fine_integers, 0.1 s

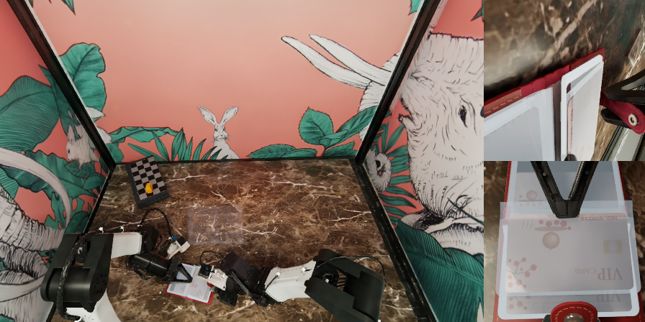R 186 77 22, 19 67 -71, 96 -27 0, 21. L 208 163 27, -19 -78 -60, -13 -58 80, 1. Camera -91 -18 893, 69 0 -73, -2 -100 -2
18600,7714,2159,-20341,-15404,-8341,2122,20771,16263,2724,21996,-2507,-1371,52

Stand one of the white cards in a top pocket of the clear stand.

18528,7593,1971,-20384,-15464,-8285,1077,21239,19012,4246,22024,-2500,-1388,0
